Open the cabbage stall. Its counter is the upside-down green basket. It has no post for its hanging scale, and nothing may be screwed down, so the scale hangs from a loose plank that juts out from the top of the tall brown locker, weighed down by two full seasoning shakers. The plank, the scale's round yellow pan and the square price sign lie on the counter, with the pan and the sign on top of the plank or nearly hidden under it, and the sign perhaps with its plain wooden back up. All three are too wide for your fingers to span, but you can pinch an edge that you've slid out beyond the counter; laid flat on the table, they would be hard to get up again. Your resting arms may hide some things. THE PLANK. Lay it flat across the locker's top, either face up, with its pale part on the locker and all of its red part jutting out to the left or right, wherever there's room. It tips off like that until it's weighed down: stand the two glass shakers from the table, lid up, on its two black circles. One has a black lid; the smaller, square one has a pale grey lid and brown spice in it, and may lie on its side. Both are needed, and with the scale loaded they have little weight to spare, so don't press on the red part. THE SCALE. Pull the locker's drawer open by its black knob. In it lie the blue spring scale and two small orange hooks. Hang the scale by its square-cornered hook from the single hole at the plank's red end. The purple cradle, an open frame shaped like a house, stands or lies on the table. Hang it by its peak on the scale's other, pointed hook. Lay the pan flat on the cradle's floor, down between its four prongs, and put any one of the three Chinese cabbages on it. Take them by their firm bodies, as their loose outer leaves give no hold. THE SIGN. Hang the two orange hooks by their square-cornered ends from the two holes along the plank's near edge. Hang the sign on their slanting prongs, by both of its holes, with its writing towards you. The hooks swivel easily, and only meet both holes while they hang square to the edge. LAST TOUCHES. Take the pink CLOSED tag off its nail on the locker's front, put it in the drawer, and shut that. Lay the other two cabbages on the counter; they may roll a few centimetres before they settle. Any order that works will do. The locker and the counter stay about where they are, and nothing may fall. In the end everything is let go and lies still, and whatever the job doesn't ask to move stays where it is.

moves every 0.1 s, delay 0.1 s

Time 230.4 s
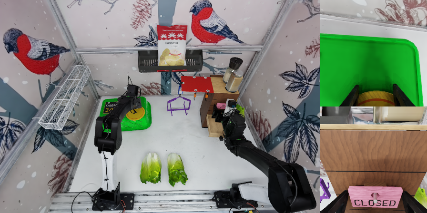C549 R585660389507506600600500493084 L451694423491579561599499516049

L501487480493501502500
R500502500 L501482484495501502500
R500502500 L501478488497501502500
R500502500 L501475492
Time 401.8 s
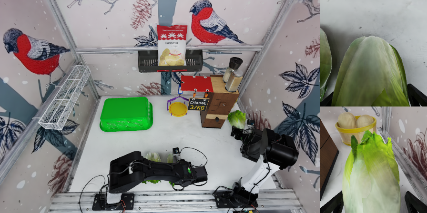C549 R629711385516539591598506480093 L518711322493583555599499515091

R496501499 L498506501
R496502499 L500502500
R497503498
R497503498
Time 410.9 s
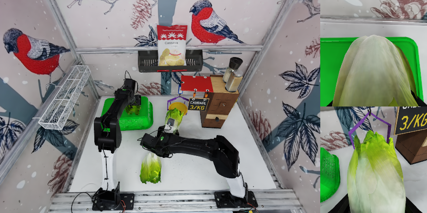C549 R512681365531537587593506464067 L449687422496583555600501506072

L499496500
L499496500
R499500508500499502490 L499496500501500500521
R498500517 L500496500501500500521
R500499523 L500497498500500500519
R500496524500498503490 L500496497
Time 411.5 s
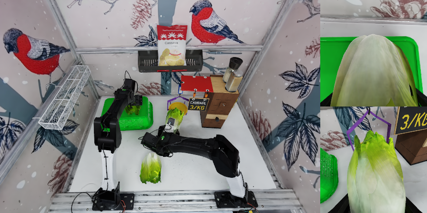C549 R514682370533537587593505463067 L449687422496584555600501506091

R499497523500497503490 L502487488499500500500
R498495522499496503490 L503477479498500500500
R496491522500496505490 L503466474
R496490522500496506490 L503461471
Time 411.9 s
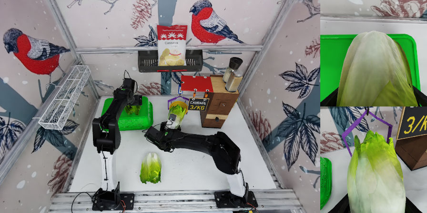C549 R516684376535536587592502462067 L449682418496584554600501506091

R494490515500496506490 L503473478
R494489515500496507490 L503479475498495500500
R494489517500496507490 L503483471498491500500
R494490513500496507490 L503489475498492500500
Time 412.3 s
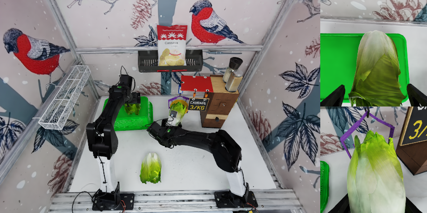C549 R518684382535536587592503462067 L449671410495584555600499510091

R495490514500496506490 L503497469498490500500
R494491514500495506490 L502506465498487500500
R493490515500495507490 L502513463497485500500
R494490516500496507490 L504513465499486500500
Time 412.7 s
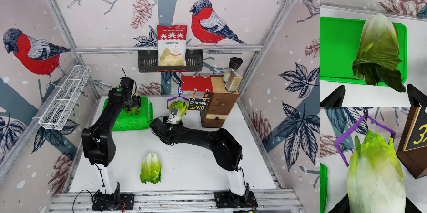C549 R520684385535536586592502462067 L450673398492586550598499518091

R494489516501496507490 L503511467500487500500
R492490517501496507490 L501513464500488500500
R490490513501495507490 L500507477501491500500
R489490514501495507490 L500509477501492501500
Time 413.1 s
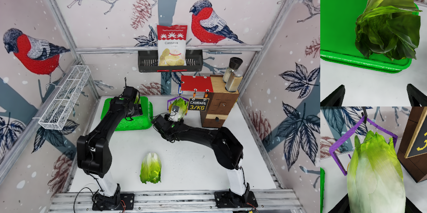C549 R522684389535537586592502461067 L452677385488588547596498527091

R489491515501495507490 L501511476501493501500
R490491517501495507490 L501518466499494501500
R489492515501496507490 L501512474499495501500
R490492519501496507490 L500504488501496501500
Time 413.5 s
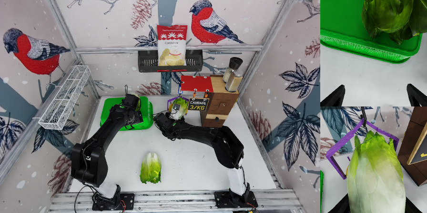C549 R523684393535537586592502461067 L452681375487588545595497532091

R489491522501495507490 L500500500502497502500
R490489524502495507490 L499502502501498503500
R490488524503495507490 L499502502500498503500
R488488521503495508490 L499502502500498503500
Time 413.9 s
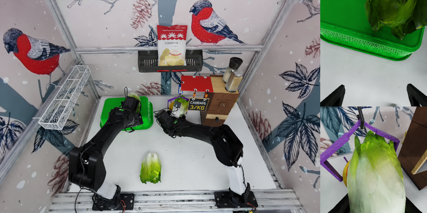C549 R526684397536537585592501461067 L452681375487588546594497533091

R486488520503495508490 L499502502500498503500
R486488519503495508490 L500502502
R487488519503495508490 L500502502
R487489515503495508490 L499503502
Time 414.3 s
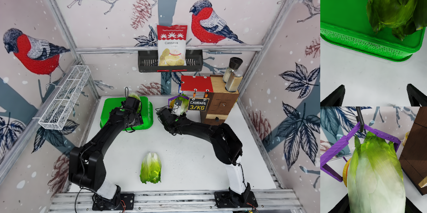C549 R527684401536537585592501460067 L452681375485587546594498534091

R485489512503495508490 L500503502
R483490510503495508490 L500502501
R482493509503495508490
R483495509503495508490 L501498501
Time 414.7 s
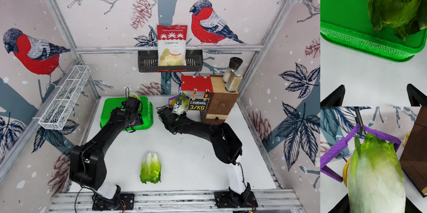C549 R527685402536537585592502460067 L452682375484588545594500535091

R484496508503495508490 L501498501
R485498507502495507490 L501498501
R487501506501495505490
R488503505500496505490
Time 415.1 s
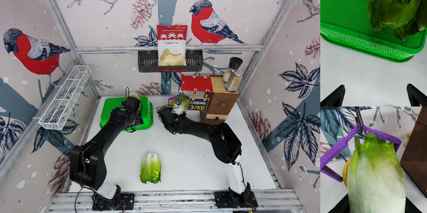C549 R526685402536537586592503460067 L452681375484587546594499535091

R488503505500496504490
R488501504500496505490
R488499504501495505490
R488498504501495505490
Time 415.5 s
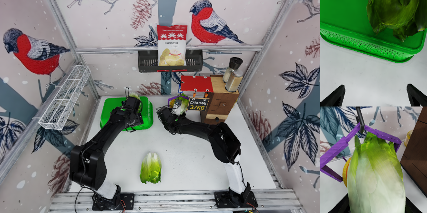C549 R526686402536537586592502460067 L452681375484587546594499535091

R489498504501496505490
R490499503500496504490
R492499502500497503490
R494499502500497502490
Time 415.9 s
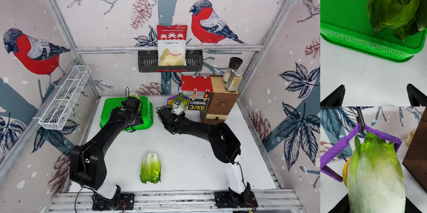C549 R524686403533538587593506463067 L452681375484588546594499535091

R496499501
R498499501
hold
hold
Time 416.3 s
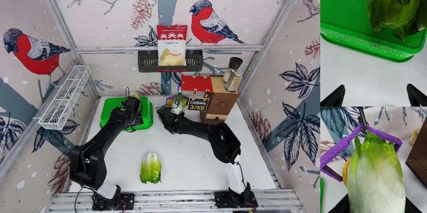C549 R523686404531538587593507464067 L452681375484588546594499535091

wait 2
R501499499 L506503486500499500500
R501498499 L511507473500496499500
R501498499 L512509465500495500500
R501497500 L510508459501495500500
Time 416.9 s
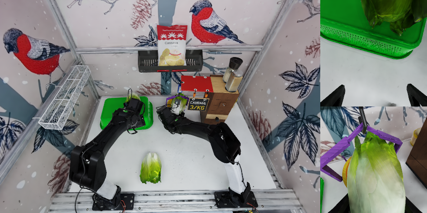C549 R523686404531538587593507464067 L457684370485588544594499534091

R501496500 L509506459502496501500
R501496499 L509507461501497501500
R501495499 L509509460501498502500
R501494499 L509510460501499502500
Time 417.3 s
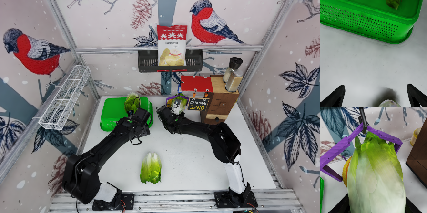C549 R523686404531538587593507464067 L463685358486588546594498533091

R501493500 L507511461501500502500
R501492499 L507510461502501502500
R501491500 L507510461503502502500
R501490500 L507510463503502502500
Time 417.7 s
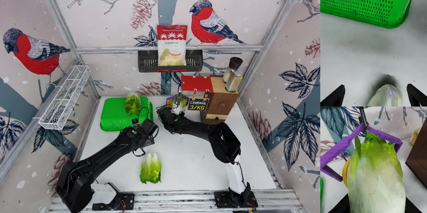C549 R523686403531538587593506464067 L471689344489587547597498526091

R501489500 L507510463503504502500
R500488500 L507510463504505502500
R500486500 L506511464504505502500
R500485500 L506511465504507502500
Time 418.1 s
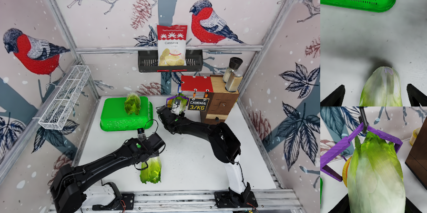C549 R524686403531539587593505464067 L477691333494586550599497516091

R500484501 L505511467504508502500
R500483501 L504511469504508503500
R500483501 L499508479504505502500
R500483501 L496508484504504503500
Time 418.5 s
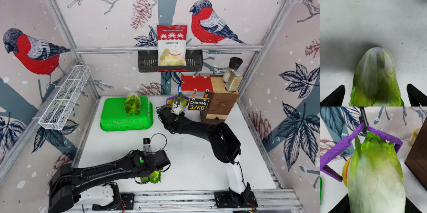C549 R524686403532539587593504464067 L484694322502585553600496503091

R500483501 L493509486503504503500
R499482501 L493509487503504503500
R499482501 L493508488503504503500
R499482501 L492507491503503502500
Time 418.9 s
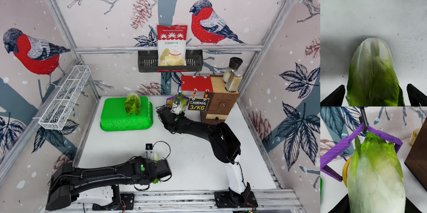C549 R524686403532539587593504464067 L485695317504585553600497496091

R500483501502501502490 L492506493503503502500
R500483501502501502490 L492506495503502502500
R500483501502501502490 L493506495503502503500
R500484501502501502490 L493506495503502503500
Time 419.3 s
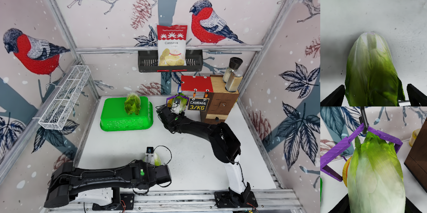C549 R524685403532539586593504464067 L485696314506584553600497493091

R500485500503501502490 L492506496503502503500
R500488500503501503490 L491506499502500503500
R501489500503501502490 L490505501502499503500
R501490500502501502490 L490504503502499502500
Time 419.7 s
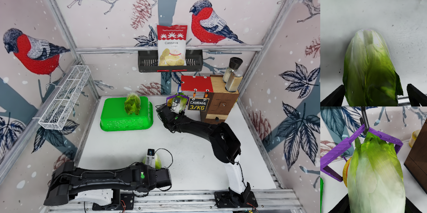C549 R523683403532539586593504464067 L486697313507584554600497490091

R501492500 L490504503502499503500
R501494500 L490504503502499503500
R501497500 L490504502502499503500
L491504502502500502500
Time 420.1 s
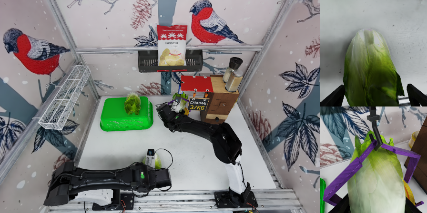C549 R524681403531538587593506464067 L485698313506584554600499491091

L494501502
L497500501
hold
hold
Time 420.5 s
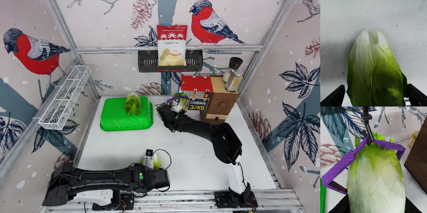C549 R524681403531538587593506464067 L483698313506583555600499491091

hold
hold
hold
hold
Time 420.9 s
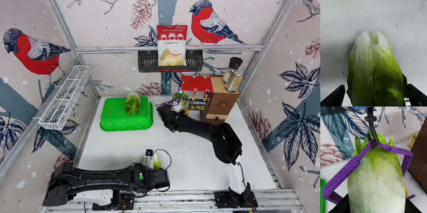C549 R524681403531538587593506464067 L483698313506583555600499491091

hold
hold
hold
hold
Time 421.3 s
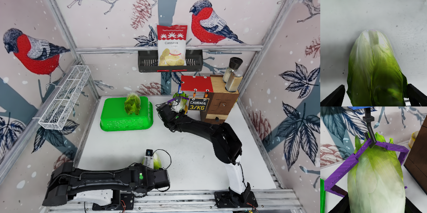C549 R524681403532538587593506463067 L483698313506583555600499491091

hold
hold
hold
hold
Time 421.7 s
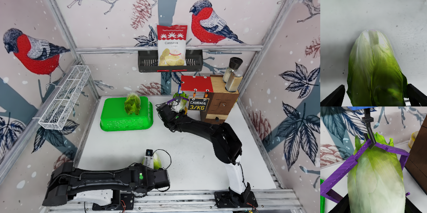C549 R524681403532538587593506463067 L483698313506583555600499491091

hold
hold
hold
hold
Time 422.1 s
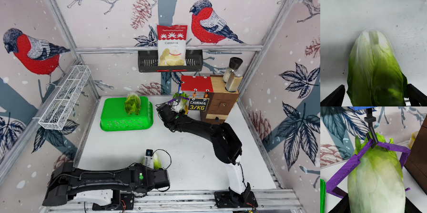C549 R524681403532538587593506463067 L483698313506583555600499491091

hold
hold
hold
hold
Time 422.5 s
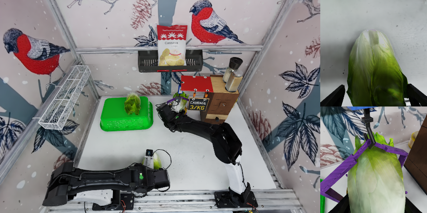C549 R524681403532538587593506463067 L483698313505583555600500491091

hold
hold
hold
hold
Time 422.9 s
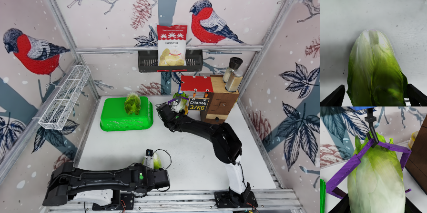C549 R524681403532538587593506463067 L483698313505583555600500491091

hold
hold
hold
hold
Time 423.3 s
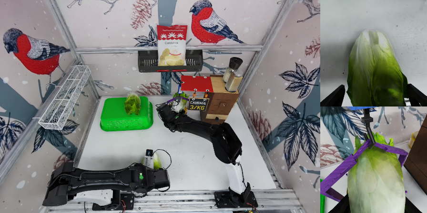C549 R524681403532538587593506463067 L483698313505583555600500491091

hold
hold
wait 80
R498503500501499501490 L506508508501498498500
R495505499 L512516516501497496500
